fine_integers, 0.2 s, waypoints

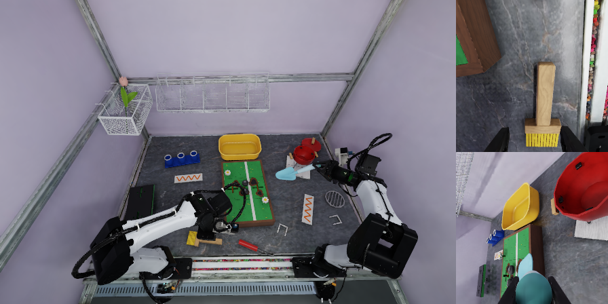R 355 -333 202, 70 57 -43, -1 -60 -80, 23. L 118 128 82, 0 -6 -100, -99 12 -1, 47. Camera -118 54 877, 64 0 -77, -1 -100 -1
35495,-33258,20159,-20795,4360,-8518,2301,11811,12766,8175,20551,-23215,669,4651

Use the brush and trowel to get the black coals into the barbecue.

35495,-33258,20158,-20795,4343,-8528,0,11025,13256,7625,20667,-23400,162,4780
